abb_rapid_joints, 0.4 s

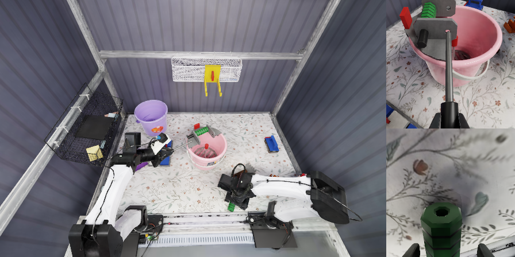R joints 63 77 35 -50 1 89, 83 -147 31, 0 -2 -100, -45 -89 2, 54. L joints -2 59 48 -37 48 39, 258 171 234, 43 -76 -49, -87 -49 0, 16. Camera -141 71 878, 64 -2 -76, -2 -100 1
T_ROB_R: MoveAbsJ [63.1,76.5,35.4,-50.3,0.7,88.7], vmax, fine, tool0;
T_ROB_R: g_MoveTo 53.8;
T_ROB_L: MoveAbsJ [-2.4,58.7,48.2,-36.7,48.3,38.9], vmax, fine, tool0;
T_ROB_L: g_MoveTo 15.9;

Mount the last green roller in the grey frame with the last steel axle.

T_ROB_R: MoveAbsJ [63.1,78.8,33.8,-45.9,0.2,88.2], vmax, fine, tool0;
T_ROB_R: g_MoveTo 54.1;
T_ROB_L: g_MoveTo 0.0;
